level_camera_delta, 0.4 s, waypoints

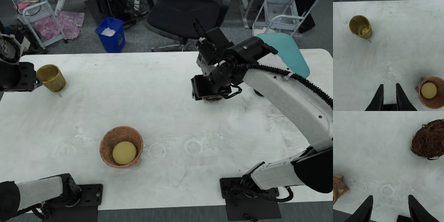R 121 523 337, -17 96 23, 97 12 21, 56. L -366 433 317, 1 89 45, 100 -2 1, 19. Camera 728, 1 89 47, 100 -1 0

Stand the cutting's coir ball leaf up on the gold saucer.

R635473582524512528499 L500500500500500500501
